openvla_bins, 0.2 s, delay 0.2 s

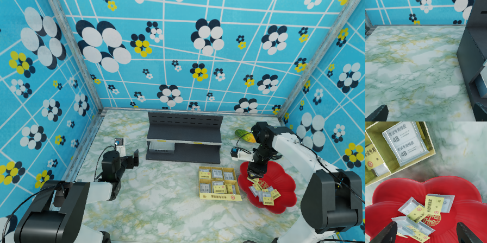R 306 216 761, -6 70 71, 41 -63 66, 65. L -266 142 825, 0 -41 91, 100 2 1, 93. Camera 797, 3 -67 -74

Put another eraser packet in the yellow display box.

133 133 132 129 129 131 181 128 128 128 128 128 128 255
